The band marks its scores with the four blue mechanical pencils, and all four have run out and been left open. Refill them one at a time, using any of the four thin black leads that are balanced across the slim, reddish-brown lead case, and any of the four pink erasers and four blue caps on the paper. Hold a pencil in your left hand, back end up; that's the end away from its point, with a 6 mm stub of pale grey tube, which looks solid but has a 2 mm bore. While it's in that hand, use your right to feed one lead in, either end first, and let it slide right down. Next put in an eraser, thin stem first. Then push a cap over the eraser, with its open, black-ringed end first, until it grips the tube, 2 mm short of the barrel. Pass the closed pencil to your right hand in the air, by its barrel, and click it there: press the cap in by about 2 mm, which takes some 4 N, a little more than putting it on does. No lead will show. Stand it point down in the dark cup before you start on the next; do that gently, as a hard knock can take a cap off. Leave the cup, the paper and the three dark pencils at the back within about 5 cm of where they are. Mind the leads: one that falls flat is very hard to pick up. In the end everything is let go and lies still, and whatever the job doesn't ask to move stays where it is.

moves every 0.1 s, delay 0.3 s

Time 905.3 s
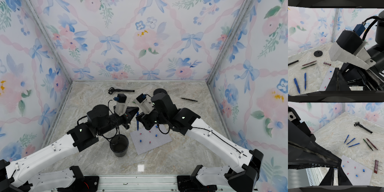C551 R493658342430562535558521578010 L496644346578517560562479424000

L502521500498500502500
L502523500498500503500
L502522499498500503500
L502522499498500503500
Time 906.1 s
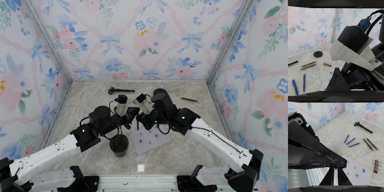C551 R493658342430563535558521578010 L497646347578515560562479424000

L500517498498500503500
L501517498498501503500
L500516498497501503500
R498497501 L500514498497500503500
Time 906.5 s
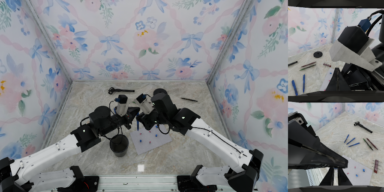C551 R493658341431563535558521578010 L497646347579514560562479424000

R498495502 L500512498498500503500
R497495502 L499511499498500503500
R497494502 L499510499498500503500
R497493502 L499509499497500503500
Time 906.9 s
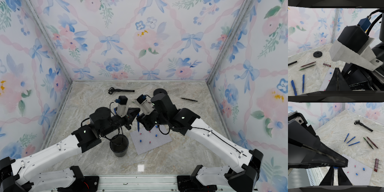C551 R494660341431564534559521578010 L497647347579514560562479424000

R497494503 L499509499498500503500
R497494503 L499509499498500503500
R497494503 L499509499498500503500
R497494503 L499508499498500503500
R497494503 L499506499498500502500
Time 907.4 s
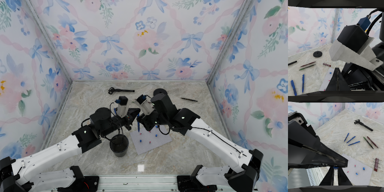C551 R494660341432565534559521578010 L497648346579515560562479424000

R497494503 L500506500
R498494503 L500505500
R498494502 L500505500
R498494502 L500504500
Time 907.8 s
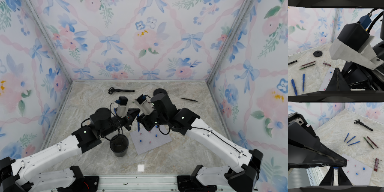C551 R494660341432565534559521578010 L497648346578515560562479425000

R498494502 L500504500
R498494502 L501504500
R498494502 L501504500
R498494502 L501504500
R498494502 L501504500
R498494502 L501504500
R498494502 L501504500
R498495502 L501504500
R498495502 L501504499
R498495502 L501504499
R499495501 L501504499
R499496501 L501504499
R499496501 L501505499
R499496501 L501505499
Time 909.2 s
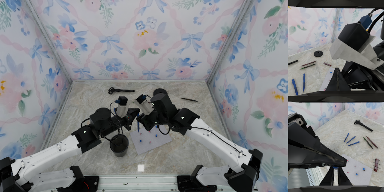C551 R494660341431564534559521578010 L496648347578515561563479425000

R499496500 L501505499
R499496500 L501505499
R499497500 L501505498
R499496500 L501505498
R499497500 L501505498
R499498500 L501499500
R499500499 L501493502
R500502499 L498486500
R501505497 L496480498
R503509495498499498491 L488485501497501503500
R505512494496499496491 L480488504496501504500
R507515493496500495491 L472496510494500506500
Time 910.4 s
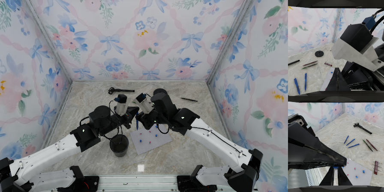C551 R492657343429560537558521579010 L495645348576517562564479426000

R508517493495500494491 L465503516493497508500
R510523491493500492491 L467498518496497506500
R509539486489499487491 L475483521502498502500
R505546484488499485491 L482474525506499499500
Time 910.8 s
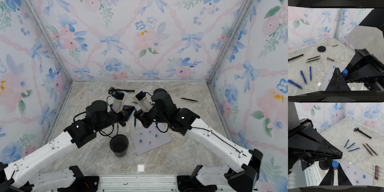C551 R490650344424551541556519580010 L486654351571537560569477432000

R502545482489498485491 L487473528508499498500
R495546479491497484491 L491478530509499499528
R489546477493496484491 L495480532510498499528
R485546477494496484491 L498479534511498499518
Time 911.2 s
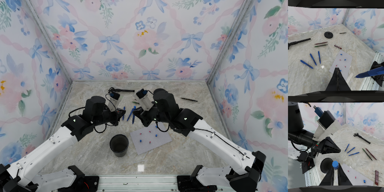C551 R488648342422549540554519582010 L476666355562556555576476439000

R485547478495496485491 L502480537511497499500
R486547480497497485491 L504482540512497500500
R486547482498497485491 L505482541513496500500
R487552482498497484491 L505485543513495501500
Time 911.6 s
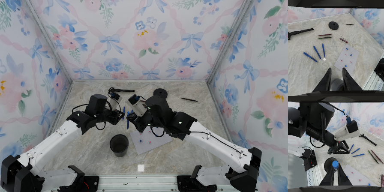C551 R481650335421550535548516586010 L472677359555568549580476444028

R487558483499497483491 L506486546513494502500
R489560484499497483491 L508486548513494501500
R493563487500496483491 L510488549513494502500
R497566490501496483491 L511491549513494502500
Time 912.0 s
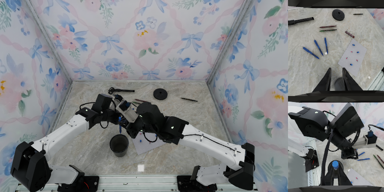C551 R472652330419548533543512589010 L471689363546578543583480448028

R501566491501496483491 L513491549513494502500
R504568493500498483491 L515493550512494501500
R507569495498499483491 L518495550512494501500
R509569497497500483491 L520495549512494501500
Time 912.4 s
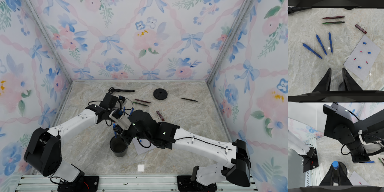C551 R467659327418548531539507592010 L470701368534586538587486453028

R510571497496500482491 L521498549511494502500
R510570497495500482491 L521500549511493502500
R511569496495500483491 L522499548511493501500
R513561495495500483491 L519490544513494499500
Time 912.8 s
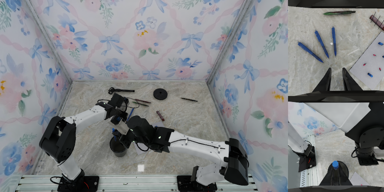C551 R465668326419549531539505592010 L472713372524592531590492457028

R514561495495500483491 L519486542513495497500
R513560495495500483491 L519482542514495496500
R514563495495500483491 L521483542514496496500
R515564494495500482491 L521485540514496496500
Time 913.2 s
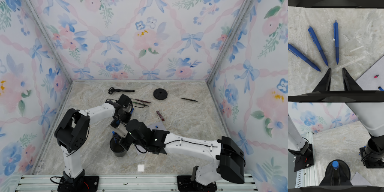C551 R464675327420551531539505592010 L473722375514595526592497460028

R516559494495500482491 L520483538514497495500
R516555494495500483491 L519479537515497494500
R517554494495500483491 L518474538516498493500
R518555493495500482491 L519472538517498493500
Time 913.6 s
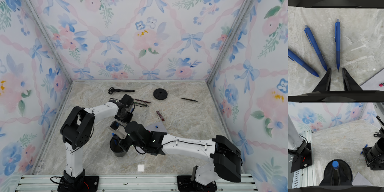C551 R464681327420552531539505592010 L474726377510597524593500462028

R519556493494500482491 L519472538517498492500
R519555493495500482491 L519472537517498492500
R520553493495500482491 L519473537517499492500
R520550493495500482491 L518475534516499493500
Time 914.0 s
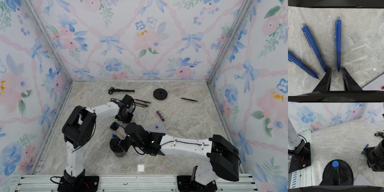C551 R463683327420552531539505592010 L473726377509597524593501463028

R519548493495500483491 L516480528513499493500
R520548493495500483491 L512486520509500495500
R520549493494500482491 L508491513507500496500
R520549492494500482491 L505494509505500497500
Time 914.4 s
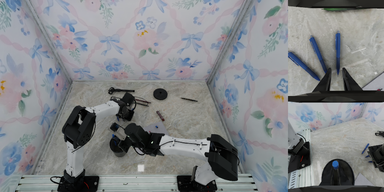C551 R463684328420551531539504592010 L477721383512594533593501464028

R519544493495500483491 L503496505503500498500
R517534493495500486491 L501499501
R513522494496500489491
R510514496497500493491 L499500498
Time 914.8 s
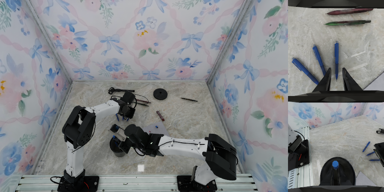C551 R464691327423557530539504592010 L478719386514592538593500464028

R507509497498500495491 L499501497
R504505497499500497491 L499501497
R502503498 L499501497
L499501497
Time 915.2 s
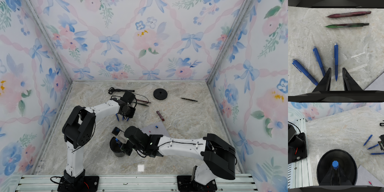C551 R467696326428563529539503592010 L479719387515591538593500464028

L499500498
hold
hold
hold
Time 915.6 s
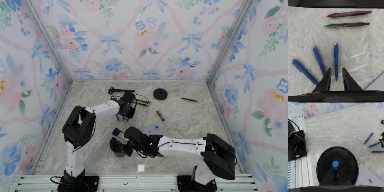C551 R468697325429565528539503592010 L478720386515591538593500464028

hold
hold
hold
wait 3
R496501502498500497491
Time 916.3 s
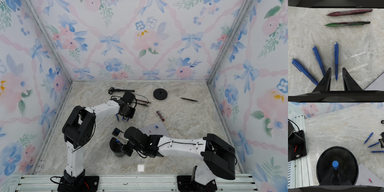C551 R468697325430565528539503592010 L478720386514592537593500464028

R493504504497500493491
R491506505495500490491
R490507505495500488491
R494507504495499489491
R498507502495499490491
R502506501496500493491
R503503501498500495491
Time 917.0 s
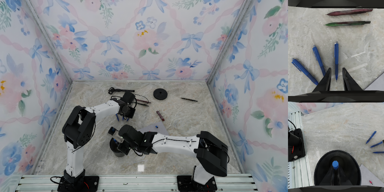C551 R464699327436572526539503592010 L478720386514592537593500464028

R502501501499500497514
R500499502499500498510
R499498502499499499507
R499498502
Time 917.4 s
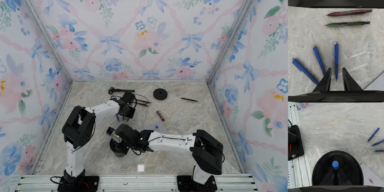C551 R465701327440576524540503592011 L478719386514592537593500464028

hold
hold
hold
hold
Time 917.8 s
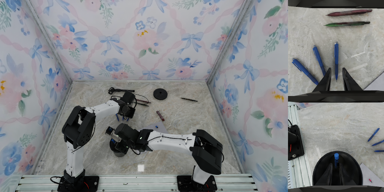C551 R464700327440577523539502592019 L478719386514592537593500464028

hold
R505490500
R511482499
R525470503
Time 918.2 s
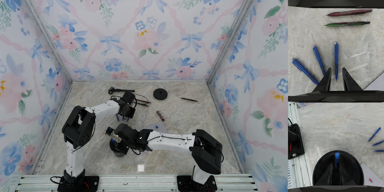C551 R464701327441577522538503592019 L478719386514592537593500464028

R538457508
R544459515502498500500
R545471517501494496500
R539487513500491493500
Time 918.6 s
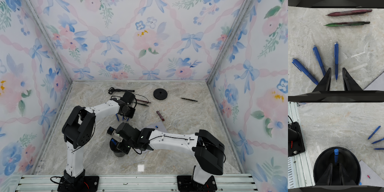C551 R469696328441578522539503592019 L478719386514592537593500464028

R538499513499488489500
R538501514500484488500
R535499514501484489500
R534505516500483489500
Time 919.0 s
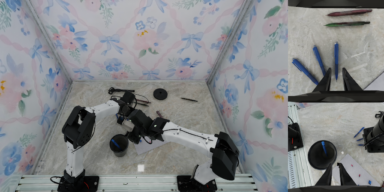C551 R482689336444580521536500593019 L478719386514592537593500464028

R534513515499482487500
R532516514498482487500
R532517516499482487500
R531516516499481487500
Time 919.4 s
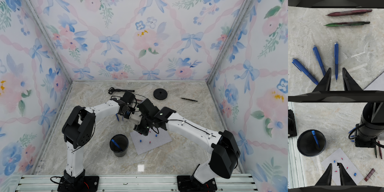C551 R492688345450585516524495597019 L478719386514592537593500464028

R530516515499482488500
R530518515498482488500
R531519515498482487500
R529519515498483488500
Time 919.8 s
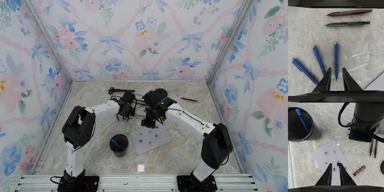C551 R502692354459591511509493599019 L478719386514592537593500464028

R530521516498483487500
R532523517499483486500
R531522516499484486500
R531524517499484486500
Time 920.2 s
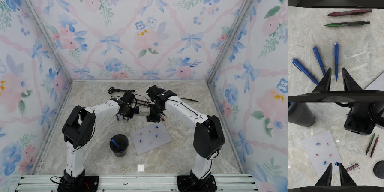C551 R509698362468594505494492600019 L478719386514592538593500464028

R531525517498484485500
R530525516498485486500
R529527514498485486500
R527526510498486486500
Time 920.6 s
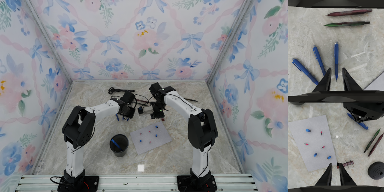C551 R517704371478597503478492597019 L478719386514592538593500464028

R524523508498488487500
R521520506497490489500
R517515502497492491500
R515514499497494492500
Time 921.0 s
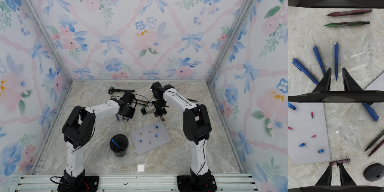C551 R523712378488599502465494594019 L478719386514592538593500464028

R513513496497495493500
R511513496497496493500
R511514496497496494500
R510514496497497494500
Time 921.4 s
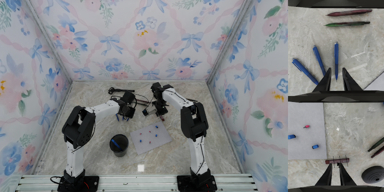C551 R525716381494600502458495591019 L478719386514592538593500464028

R510514496497497494500
R510514496496497494500
R509512494496498495500
R508508494496499496500
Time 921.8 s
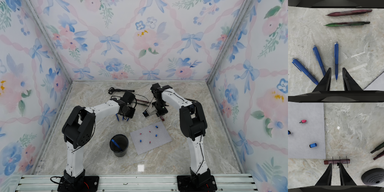C551 R526718382497600503455496589019 L478719386514592538593500464028

R507505493497499497500
R507504493497500497500
R507504493497500497500
R507504492497500497500
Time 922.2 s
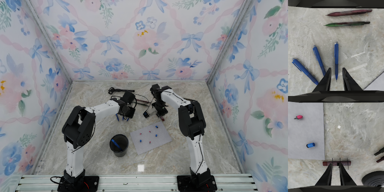C551 R527720382498600502453497588019 L478719386514592538593500464028

R507504492496500497500
R506504492496500498500
R505504493497500498500
R503504494
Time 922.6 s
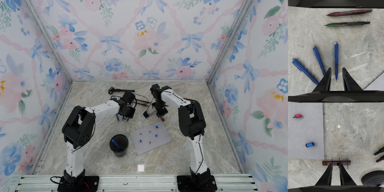C551 R527720382499600502453498588019 L478719386514592538593500464028

R502503496
hold
hold
hold
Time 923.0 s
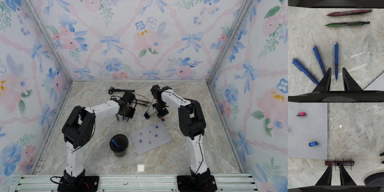C551 R529721381501600499453501588019 L478719386514592538593500464028

R497501499 L500505501
R496504498 L501509501
R496507498 L501513502
R496508500501499500500 L500517500
R496506503 L499519499
R496506504 L498523497497500502500
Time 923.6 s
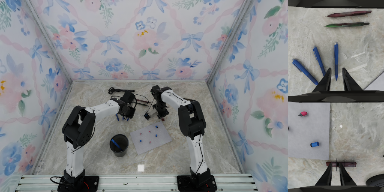C551 R529722380502600498453502588019 L479719387515591539593500464028

R497508503 L497526495497500502500
R498510503 L496529494496500502500
R498510503 L496532493496500503500
R498507504 L496529494495500503500
